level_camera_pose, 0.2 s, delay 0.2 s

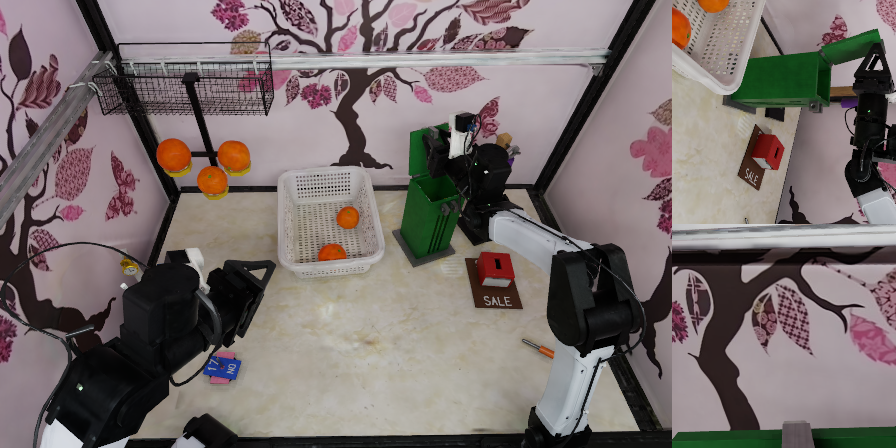R 221 541 722, -36 -8 93, 93 0 36, 43. L -117 504 318, 47 42 78, 39 -89 24, 61. Camera 873, 0 76 65, 100 1 0
R555635431464492593593500536043 L471626329547542578539411524061

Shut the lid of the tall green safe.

R555636432465493594594500535044 L471626329547542578539411524060
